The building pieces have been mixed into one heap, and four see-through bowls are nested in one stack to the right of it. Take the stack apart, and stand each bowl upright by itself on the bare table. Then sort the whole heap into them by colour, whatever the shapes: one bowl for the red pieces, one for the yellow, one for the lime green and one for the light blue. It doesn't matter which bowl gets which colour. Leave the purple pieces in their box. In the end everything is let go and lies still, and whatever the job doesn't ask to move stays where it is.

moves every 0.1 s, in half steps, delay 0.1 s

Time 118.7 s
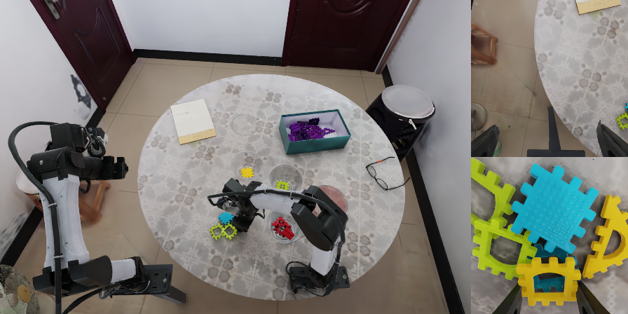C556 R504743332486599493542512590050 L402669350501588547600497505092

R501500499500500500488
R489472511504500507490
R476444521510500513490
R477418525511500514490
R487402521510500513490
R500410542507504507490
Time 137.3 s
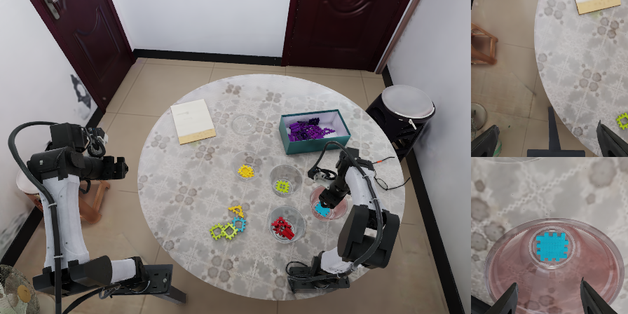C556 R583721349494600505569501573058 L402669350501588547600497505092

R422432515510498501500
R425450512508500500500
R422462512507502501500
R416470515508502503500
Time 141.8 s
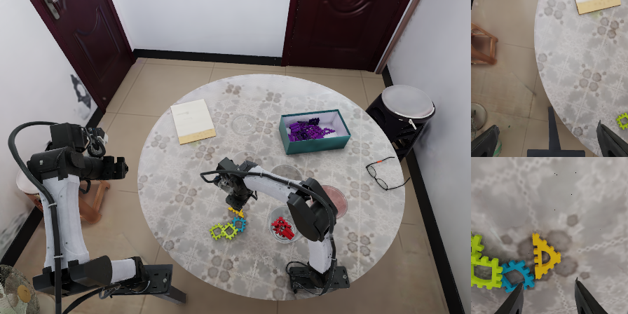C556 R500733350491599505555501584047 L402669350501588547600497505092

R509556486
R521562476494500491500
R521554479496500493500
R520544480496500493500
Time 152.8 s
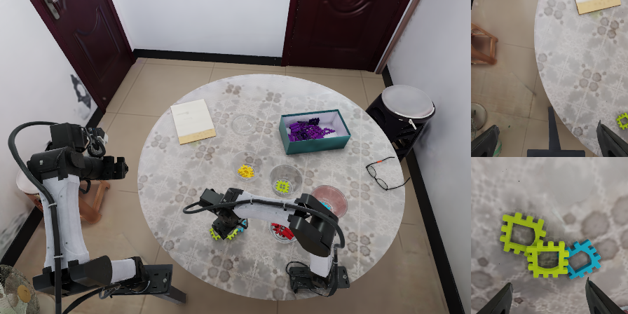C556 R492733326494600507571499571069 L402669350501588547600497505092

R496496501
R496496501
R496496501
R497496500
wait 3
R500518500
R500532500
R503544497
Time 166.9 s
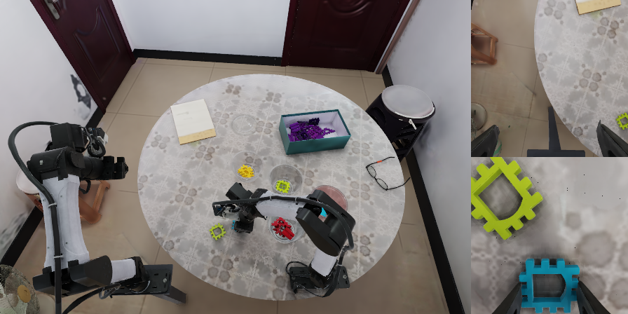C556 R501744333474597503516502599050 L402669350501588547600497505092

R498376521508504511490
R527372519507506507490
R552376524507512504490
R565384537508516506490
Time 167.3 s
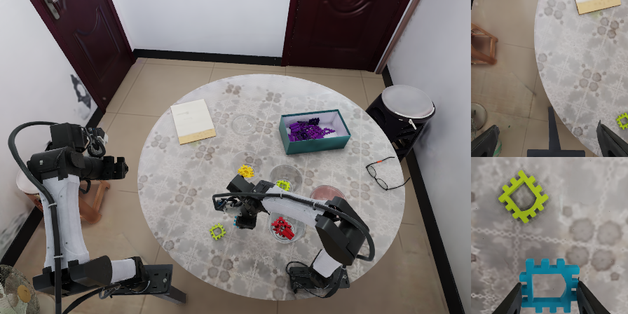C556 R505728332476597501517503598050 L402669350501588547600497505092

R569406542511516506490
R568422540510514504490
R562436534510512501490
R563442536511510503490
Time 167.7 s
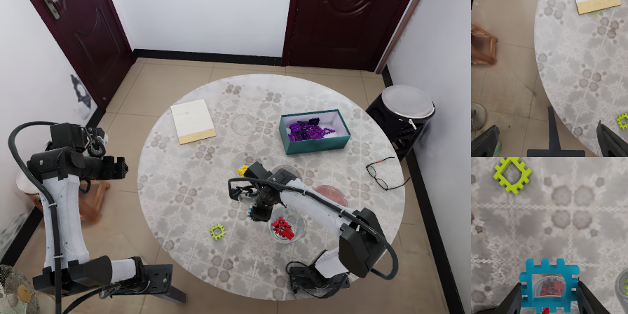C556 R518717334479598503528503596050 L402669350501588547600497505092

R568444534511510503490
R568446534511510500490
R570450534511508500490
R575454533511508500490
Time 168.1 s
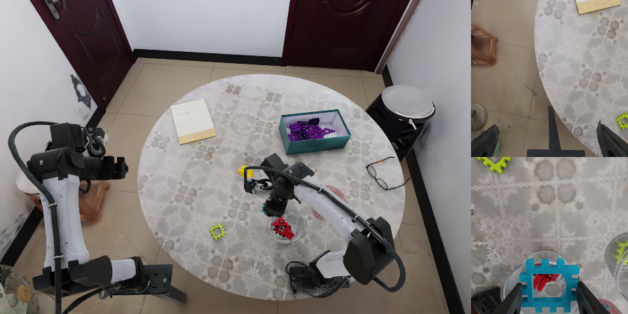C556 R530711337482598503536503593050 L402669350501588547600497505092

R575458533511508500490
R576460532513508499490
R579466532511508497490
R578468530511506494490
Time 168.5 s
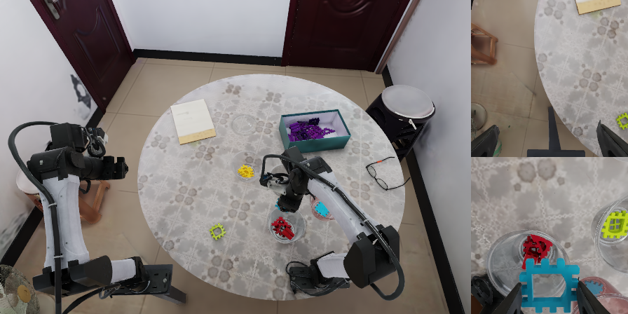C556 R543708340484599504543503590050 L402669350501588547600497505092

R579478532509506494490
R582488532506506494490
R582498532501506493490
R580512527499506493490
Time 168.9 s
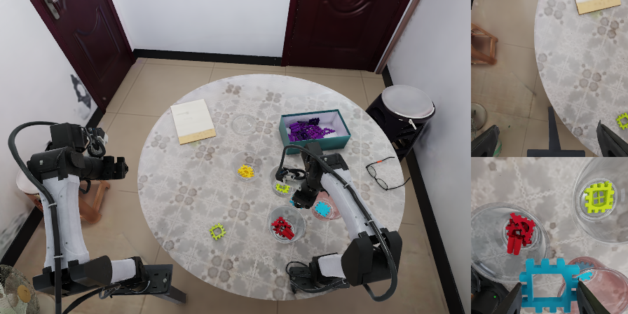C556 R556708343488599505550502586050 L402669350501588547600497505092

R582522523499504493490
R585528518499506493490
R580538516500502494490
R579550512499500496490
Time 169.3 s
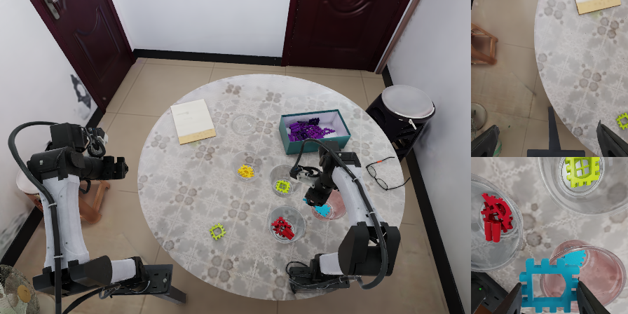C556 R569711345491600503556502583050 L402669350501588547600497505092

R572548510499498496490
R564556508
R555564507
R548566503
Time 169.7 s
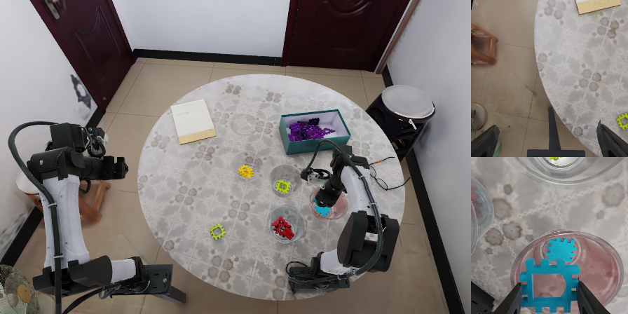C556 R579720348493600504558501581050 L402669350501588547600497505092

R533546499497494500490
R523538497
R517536500
R517540497
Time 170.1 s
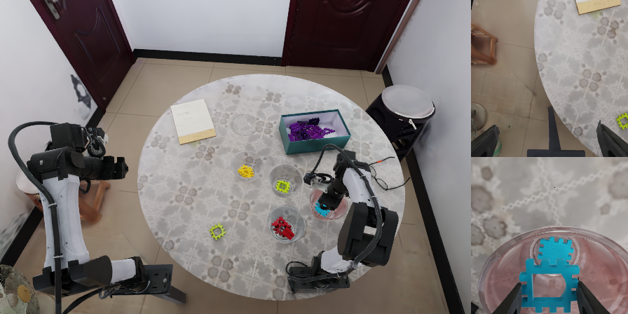C556 R583728348493600503557501582050 L402669350501588547600497505092

R516536496
R514530497
R513524499
R513522499
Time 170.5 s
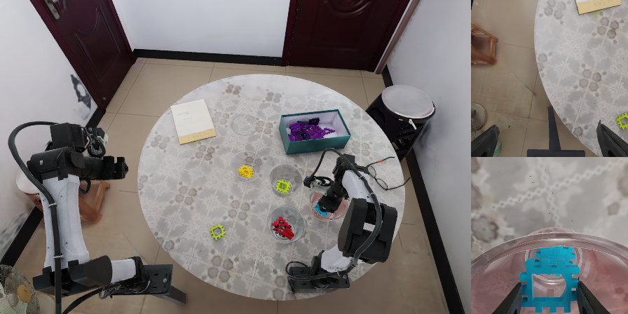C556 R584733348493600503556502583050 L402669350501588547600497505092

R513522499
R513524499
R513520499
R511514497
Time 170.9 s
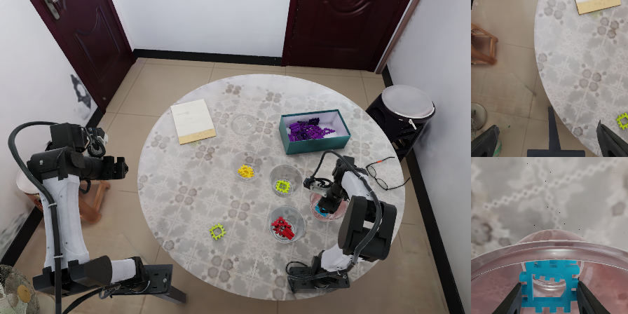C556 R585736348493600503556502583050 L402669350501588547600497505092

R510508499
R510506499
R511506500
R511506500
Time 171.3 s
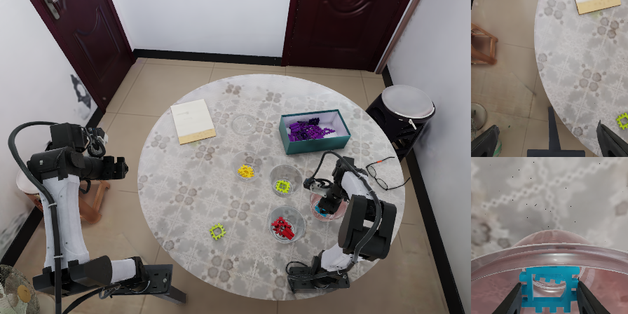C556 R585736348493600503556502583050 L402669350501588547600497505092

R507506499
R501504499
R501502499
hold
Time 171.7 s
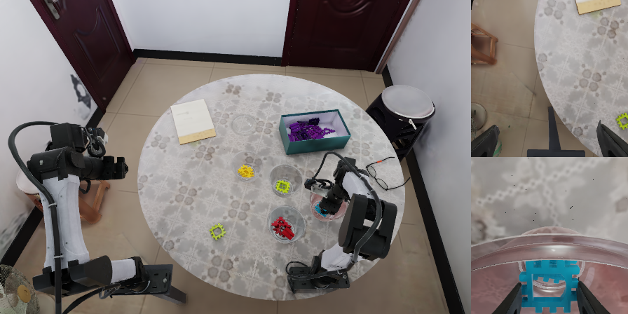C556 R586737348493600503556502583050 L402669350501588547600497505092

hold
hold
hold
R504474516507502499514
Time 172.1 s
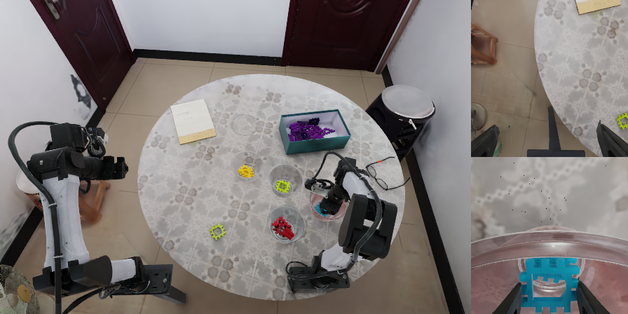C556 R586737348493600503556502583050 L402669350501588547600497505092

R510450530516502496508
R493408521513502496500
R479370510511502497500
R453358507516506496500
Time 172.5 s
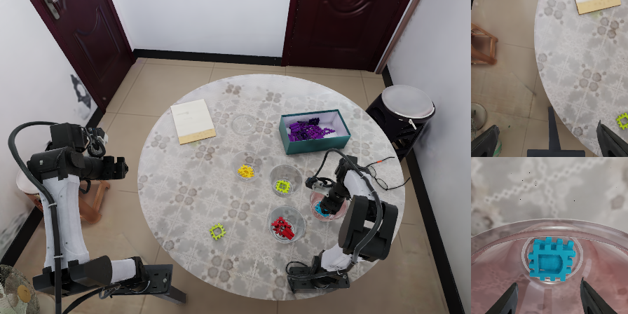C556 R586732347492600501556503583058 L402669350501588547600497505092

R433366509518510496500
R421400502516514499500
R421426499513520502500
R422440495510522501500
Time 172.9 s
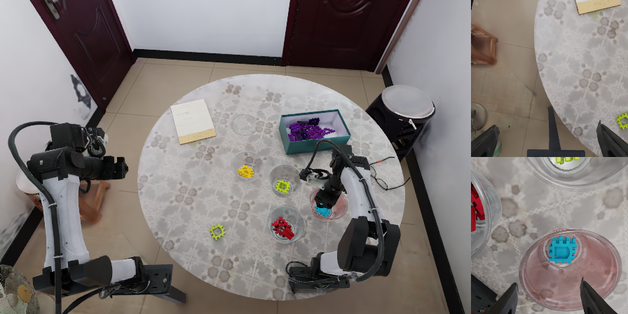C556 R575715346493600505557500582058 L402669350501588547600497505092

R419452492508524503500
R418458491510526501500
R417464487508526503500
R417476487507528501500
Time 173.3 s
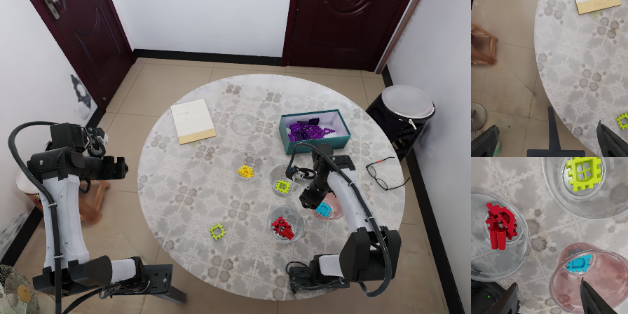C556 R561711343492600505561501579058 L402669350501588547600497505092

R418486488506528503500
R418494485504528501500
R446494491504524501500
R446500491503524500530
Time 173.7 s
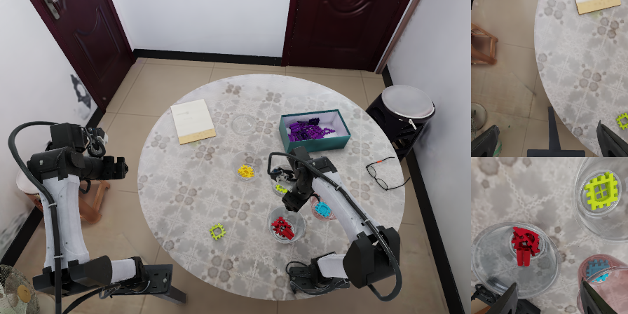C556 R548710341492599506567501574058 L402669350501588547600497505092

R436508490500522500530
R419514487499522499515
R445510490499520499500
R443504494501522501500
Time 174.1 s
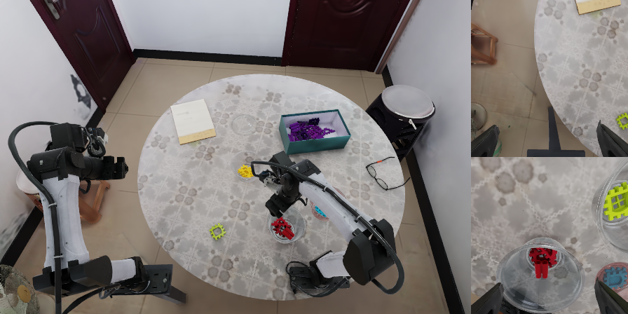C556 R537713338492600505572502570087 L402669350501588547600497505092

R434498498507522504500
R415498497507520504500
R438492500507518504500
R436494501507520504500
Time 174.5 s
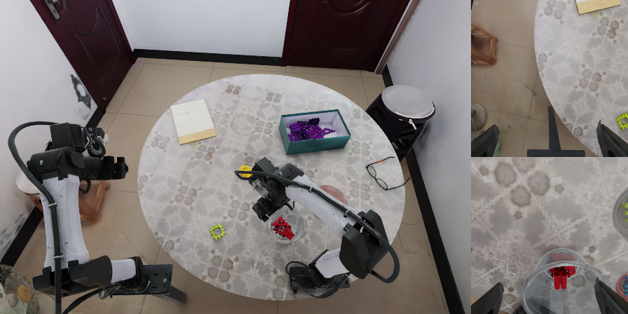C556 R527716336493600505576502565087 L402669350501588547600497505092

R426496499510520504500
R411504495507520504500
R436498498507518504500
R436498501507520504500
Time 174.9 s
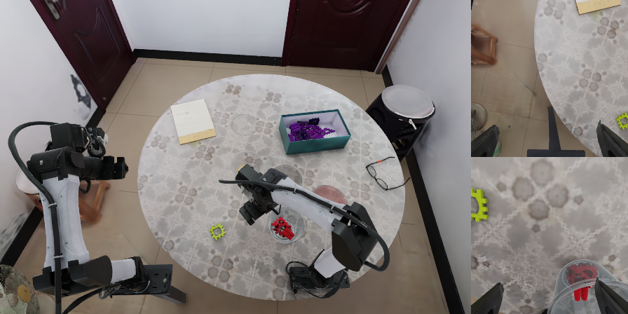C556 R517719334493600505580502560087 L402669350501588547600497505092

R426500499508520506500
R411510495508518506500
R436502498507516504500
R438502500507516504500
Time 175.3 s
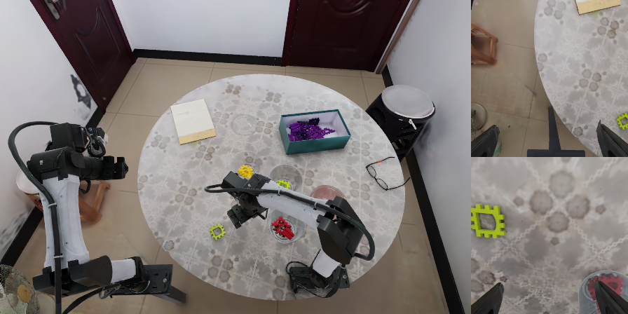C556 R507724332493600506583502555087 L402669350501588547600497505092

R426506499508514506500
R411516495508512506500
R414524489506510503500
R414526492507510504500
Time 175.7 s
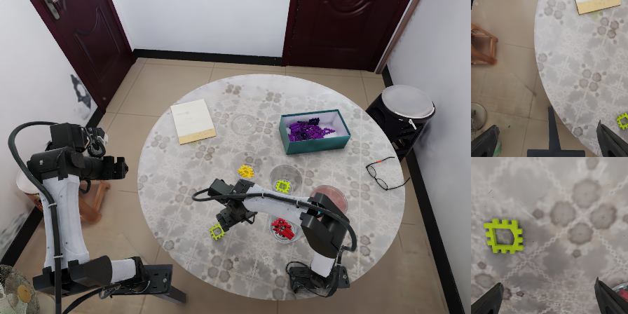C556 R497729330494600506586502551087 L402669350501588547600497505092

R414526492507508504500
R419530492507508504500
R428528495507506504500
R438524497507506504500
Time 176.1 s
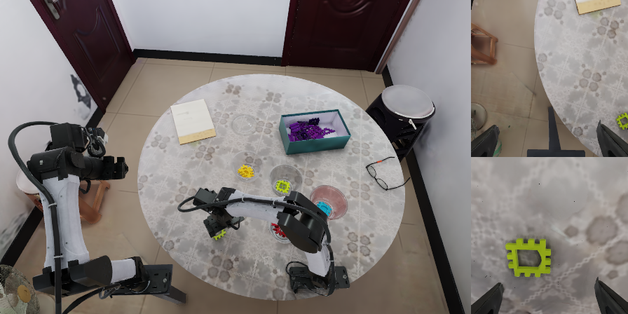C556 R486737328494600506587502550087 L402669350501588547600497505092

R445514498507504504500
R452508500508504506500
R466504500507502504500
R480502500506502503500
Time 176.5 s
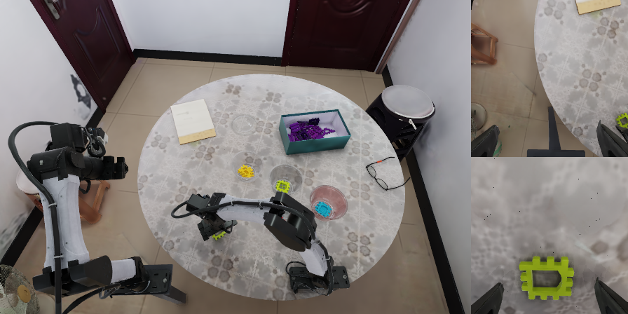C556 R480743327495600506587502549087 L402669350501588547600497505092

R486500500507502501500
R490502499506502500500
R497508494
R501512493503500497500
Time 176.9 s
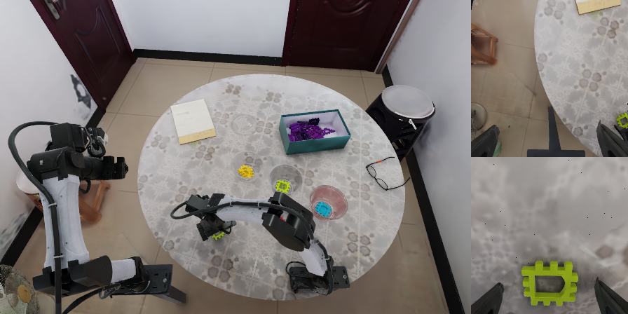C556 R479744327494600507588502548087 L402669350501588547600497505092

R506514492
R501510493
R499506493
R497502494
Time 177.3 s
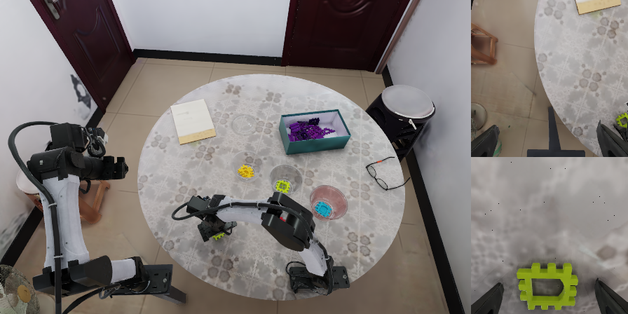C556 R480745327494600507588502548087 L402669350501588547600497505092

R497502494
R497502494
R497502494
R499502496
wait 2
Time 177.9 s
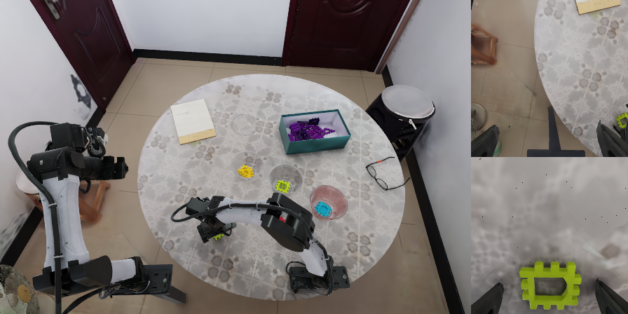C556 R480746326495600508587501548087 L402669350501588547600497505092

hold
hold
hold
R499500499500500500460
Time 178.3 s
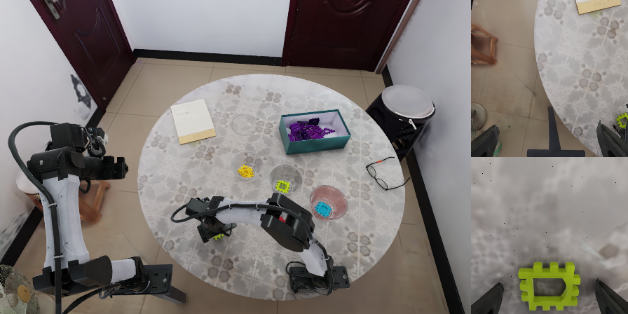C556 R480746326495600508588500548087 L402669350501588547600497505092

R499500499499500499460
R499500499499500499470
R497498500500500500487
R497500500500500500488
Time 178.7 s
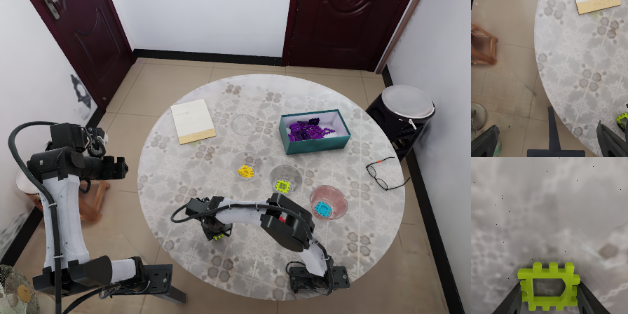C556 R480746326496600509588500548050 L402669350501588547600497505092

R497498500500500500488
R497500500500500500488
R483470506501500507490
R467440512506500514490
R467412512507500516490
R476394510507500516490
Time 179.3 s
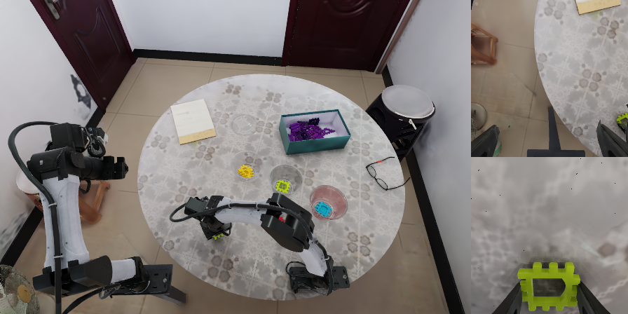C556 R479743326495600509588500548050 L402669350501588547600497505092

R510404516504500510490
R537412526503500509490
R558424533503498506490
R546442533501498507490
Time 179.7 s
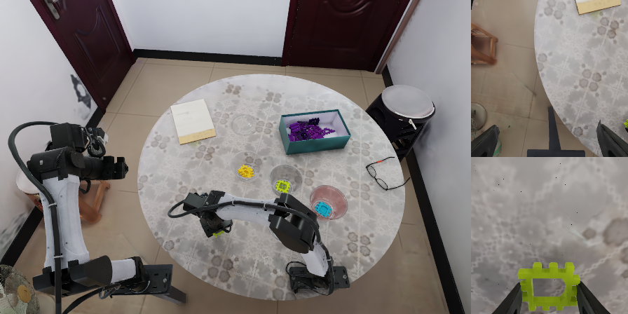C556 R482735327497600508588499548050 L402669350501588547600497505092

R555446536501496507490
R561446536500494506490
R565442540501496507490
R566438544503494509490
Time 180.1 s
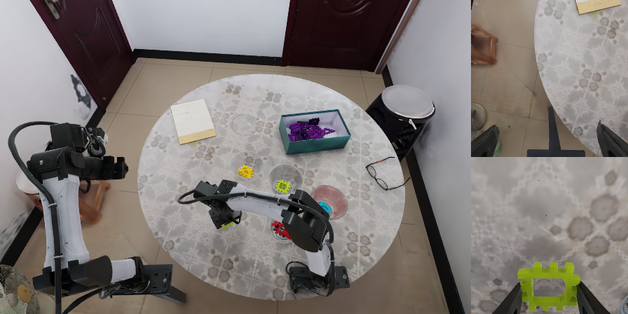C556 R490729332498600508588498548050 L402669350501588547600497505092

R568440543501492507490
R568446540500492506490
R563444544503492509490
R558438547506490511490
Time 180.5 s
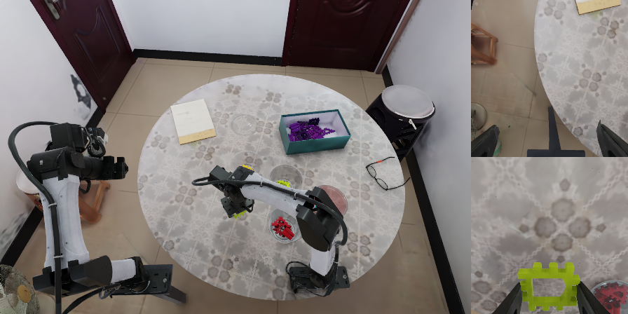C556 R501723340498600507588498548050 L402669350501588547600497505092

R555434550507490513490
R558434553508490511490
R558434556510490513490
R556434554510490513490
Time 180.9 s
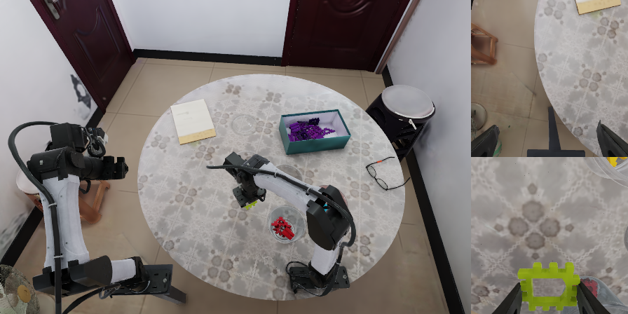C556 R511719347498600507587498549050 L402669350501588547600497505092

R560440553508490511490
R562448554508490511490
R562454551508490509490
R562464551507488507490
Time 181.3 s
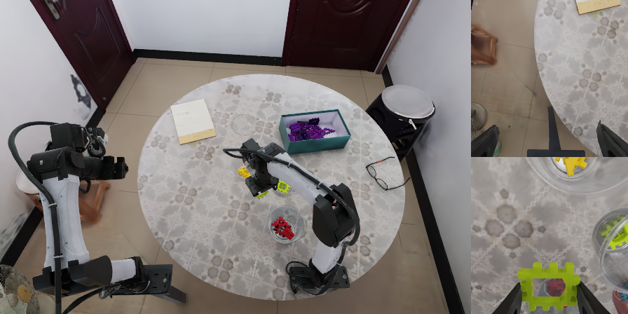C556 R522715356498600506587499550050 L402669350501588547600497505092

R562474551504488507490
R563486550503488506490
R563506547501490504490
R563520544500490503490
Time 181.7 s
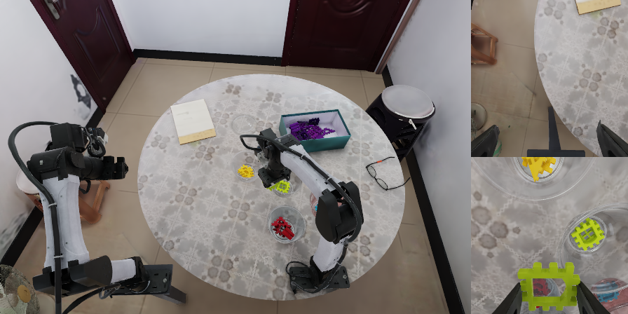C556 R533714363498600506586499551050 L402669350501588547600497505092

R562528543501490504490
R555542536500492506490
R551556523499492504490
R542560512494492503490
